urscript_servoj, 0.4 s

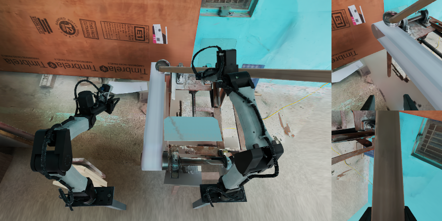R joints 10 96 107 -53 23 -89, 450 -300 1202, 74 -27 -61, 65 10 75, 34. L joints 0 99 51 20 32 15, 460 219 1000, 75 -53 -40, -57 -82 0, 34. Camera -104 -21 1804, 51 -3 -86, -3 -100 2
servoj([0.1734, 1.6683, 1.8756, -0.9296, 0.4058, -1.5583]) # right
rq_move(163) # right
servoj([-0.0048, 1.7212, 0.8833, 0.3551, 0.5539, 0.2615]) # left
rq_move(163) # left

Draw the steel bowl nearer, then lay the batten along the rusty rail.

servoj([0.2189, 1.5223, 1.7513, -1.1253, 0.3885, -1.6326]) # right
rq_move(255) # right
rq_move(162) # left
